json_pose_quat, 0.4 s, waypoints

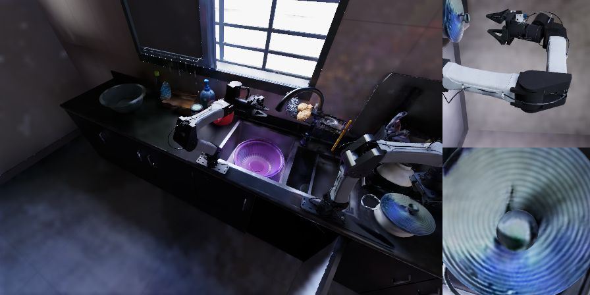R 90 -577 428, 11 -29 -95, -94 -33 -1, 60. L 162 96 554, 0 -100 -3, 1 -3 100, 34. Camera -573 -56 1068, 61 33 -73, 47 -88 -1
{"right": {"position": [0.090, -0.577, 0.428], "rotation": [0.089, 0.804, -0.573, 0.132], "gripper": 0.060}, "left": {"position": [0.162, 0.096, 0.554], "rotation": [0.697, 0.717, 0.005, -0.004], "gripper": 0.034}}

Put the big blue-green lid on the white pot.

{"done": true}
